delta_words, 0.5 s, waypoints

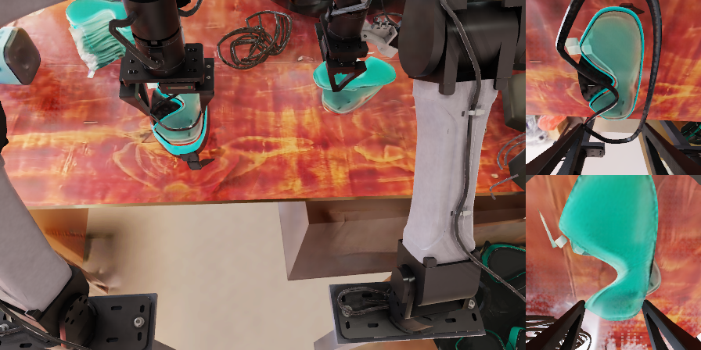R 152 514 523, -1 100 -2, 11 -2 -99, 77. L -118 441 369, -1 100 -1, 100 1 9, 79. Camera 558, 3 87 49, 100 -3 0

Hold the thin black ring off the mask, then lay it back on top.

R up 11 tipaway 1 close 5 L down 1 away 1 tipaway 0 close 5
